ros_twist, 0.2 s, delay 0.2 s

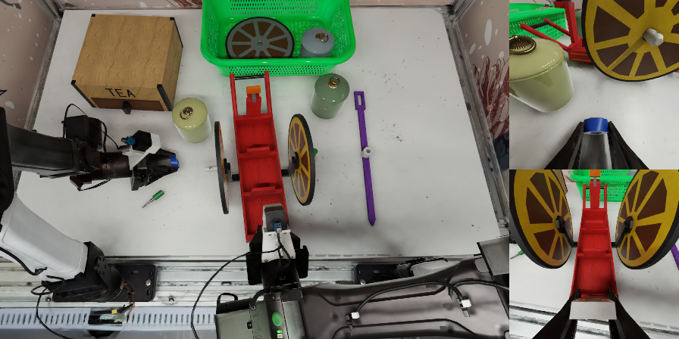R 90 -28 108, 78 11 -62, 12 -99 -3, 32. L 261 195 25, 21 -88 -43, -97 -25 4, 29. Camera -1 0 700, 34 0 -94, 0 -100 0

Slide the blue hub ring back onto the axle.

right_twist: {linear: {x: 0.000, y: 0.000, z: 0.000}, angular: {x: 0.00, y: 0.00, z: 0.00}}
right_gripper: {position: 0.000}
left_twist: {linear: {x: -0.090, y: -0.091, z: 0.111}, angular: {x: 0.06, y: -0.07, z: -0.27}}
left_gripper: {position: 0.000}
